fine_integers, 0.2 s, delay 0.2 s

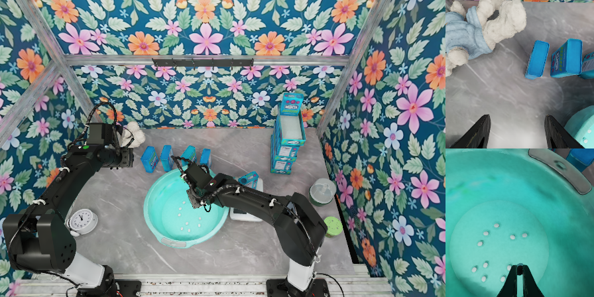R 300 20 122, 43 25 -87, 47 -88 -3, 7. L 414 306 196, 57 1 -82, 1 -100 -1, 59. Camera -112 -61 905, 63 -1 -78, -1 -100 0
29989,1997,12241,-28160,-6872,-7352,725,41445,30557,19577,-29906,-60,-9309,5874

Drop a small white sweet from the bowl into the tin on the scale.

32448,-7549,18261,-28088,-6564,-8642,100,41450,30557,19588,-29906,-61,-9312,5960
